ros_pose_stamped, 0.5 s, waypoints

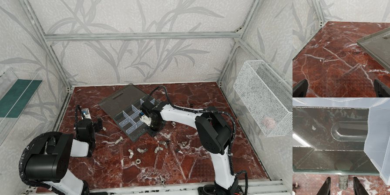R 312 -19 29, 10 10 -99, 67 -74 -1, 31. L 384 342 81, 90 27 -35, 27 -96 -7, 93. Camera -120 36 816, 67 -3 -74, -5 -100 0
right_pose: {position: {x: 0.3117, y: -0.0190, z: 0.0293}, orientation: {x: -0.931, y: -0.356, z: -0.067, w: 0.030}}
right_gripper: {position: 0.0312}
left_pose: {position: {x: 0.3843, y: 0.3421, z: 0.0809}, orientation: {x: -0.816, y: -0.090, z: -0.561, w: 0.106}}
left_gripper: {position: 0.0928}

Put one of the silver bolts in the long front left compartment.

right_pose: {position: {x: 0.3145, y: -0.0190, z: 0.0170}, orientation: {x: -0.933, y: -0.354, z: -0.062, w: 0.028}}
right_gripper: {position: 0.0311}
left_pose: {position: {x: 0.3843, y: 0.3422, z: 0.0810}, orientation: {x: -0.816, y: -0.090, z: -0.561, w: 0.106}}
